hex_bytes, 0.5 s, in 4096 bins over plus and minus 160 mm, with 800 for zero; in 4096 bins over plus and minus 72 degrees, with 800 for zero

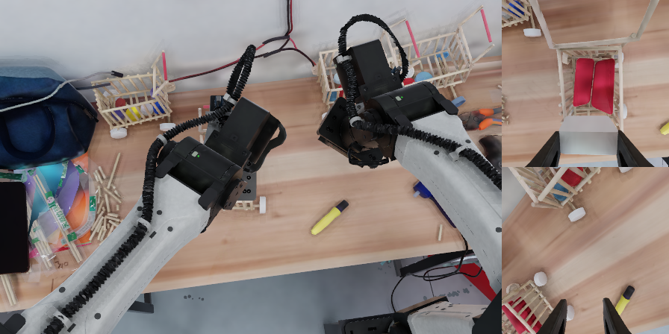R 147 687 288, -10 96 27, 85 23 -48, 34. L -47 672 222, -4 94 35, 100 4 1, 51. Camera 816, 0 94 33, 100 0 0

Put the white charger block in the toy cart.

800800800800800800A248017FE802800800800820
